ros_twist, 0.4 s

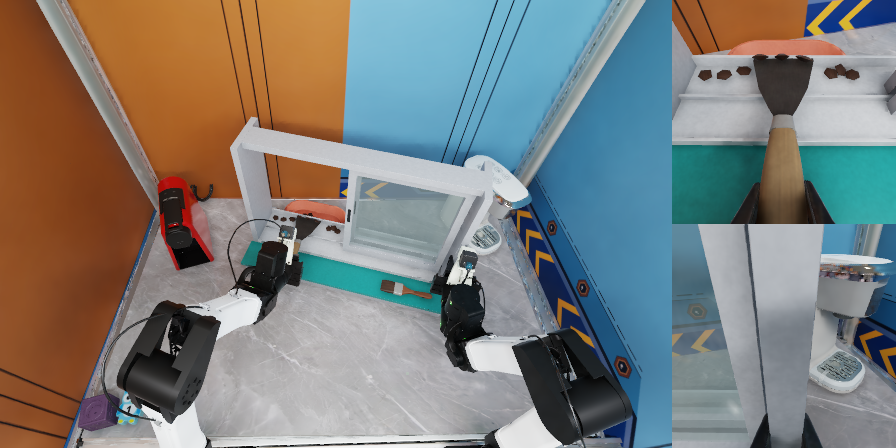R 411 -280 162, 96 -27 -10, -27 -96 0, 17. L 469 132 96, 81 -23 -54, -28 -96 -1, 27. Camera -54 52 901, 62 -4 -78, -3 -100 3

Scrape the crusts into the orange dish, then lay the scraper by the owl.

right_twist: {linear: {x: 0.000, y: 0.000, z: 0.000}, angular: {x: 0.00, y: 0.00, z: 0.00}}
right_gripper: {position: 0.000}
left_twist: {linear: {x: 0.043, y: -0.014, z: -0.027}, angular: {x: 0.05, y: 0.23, z: 0.00}}
left_gripper: {position: 0.000}
